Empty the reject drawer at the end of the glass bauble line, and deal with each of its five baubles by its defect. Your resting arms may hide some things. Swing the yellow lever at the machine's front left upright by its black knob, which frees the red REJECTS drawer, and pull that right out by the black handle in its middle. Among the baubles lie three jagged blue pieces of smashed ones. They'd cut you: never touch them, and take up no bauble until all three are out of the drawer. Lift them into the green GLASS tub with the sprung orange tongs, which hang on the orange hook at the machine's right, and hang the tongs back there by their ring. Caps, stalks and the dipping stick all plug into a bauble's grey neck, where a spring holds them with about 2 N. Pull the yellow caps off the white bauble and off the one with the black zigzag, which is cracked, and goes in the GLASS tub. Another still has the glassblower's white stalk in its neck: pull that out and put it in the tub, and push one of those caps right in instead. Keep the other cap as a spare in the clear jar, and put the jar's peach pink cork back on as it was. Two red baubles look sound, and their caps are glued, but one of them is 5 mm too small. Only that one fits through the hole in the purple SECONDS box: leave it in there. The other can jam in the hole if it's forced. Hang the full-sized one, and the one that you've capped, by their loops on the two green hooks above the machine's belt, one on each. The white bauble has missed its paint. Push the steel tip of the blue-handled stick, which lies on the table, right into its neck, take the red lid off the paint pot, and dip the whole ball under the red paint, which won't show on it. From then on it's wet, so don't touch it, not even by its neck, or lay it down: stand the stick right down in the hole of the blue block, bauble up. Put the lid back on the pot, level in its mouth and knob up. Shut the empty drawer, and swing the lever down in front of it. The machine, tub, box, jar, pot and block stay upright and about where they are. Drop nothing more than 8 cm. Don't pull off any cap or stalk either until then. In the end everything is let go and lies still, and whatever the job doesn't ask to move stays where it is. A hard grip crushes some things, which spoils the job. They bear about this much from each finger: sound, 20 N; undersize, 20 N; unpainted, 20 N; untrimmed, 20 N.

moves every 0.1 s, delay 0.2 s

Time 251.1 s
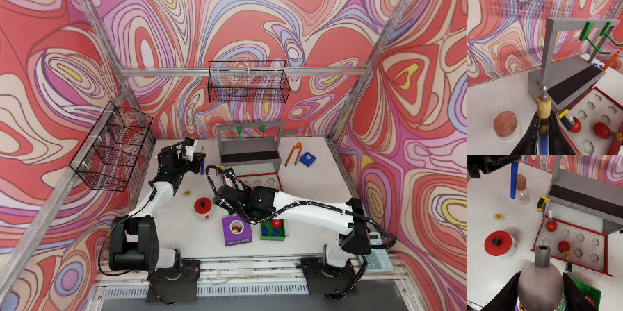C550 R500669339480570569593491536050 L467665387556530577582491444013

L519471493533515514490
L519471492533515514490
L518472491533515513490
L517473490533514513490
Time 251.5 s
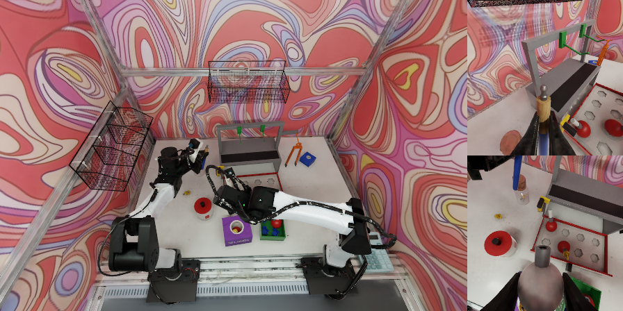C550 R500669339480570569593491536050 L471660386563521575574515434013

L517475489533514513490
L517478487533513514490
L517479486533513514490
L517481486533512513490
